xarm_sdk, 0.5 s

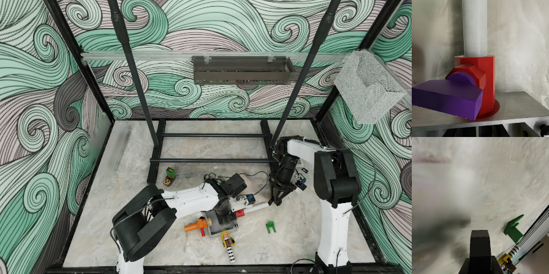R 272 -220 40, -58 24 -77, -81 -22 54, 14. L 210 -20 35, 1 -26 -96, -96 -26 6, 29. Camera -52 74 844, 63 -1 -78, -1 -100 1
right.set_servo_cartesian([271.9, -219.7, 40.4, 144.9, 19.0, -87.8])
right.set_gripper_position(123)
left.set_servo_cartesian([210.1, -20.4, 34.8, 176.4, -14.9, -74.2])
left.set_gripper_position(258)

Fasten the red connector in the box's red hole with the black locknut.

right.set_servo_cartesian([273.1, -222.8, 39.7, 145.1, 18.0, -88.7])
right.set_gripper_position(0)
left.set_servo_cartesian([209.5, -18.9, 34.1, 176.3, -14.6, -74.2])
left.set_gripper_position(390)
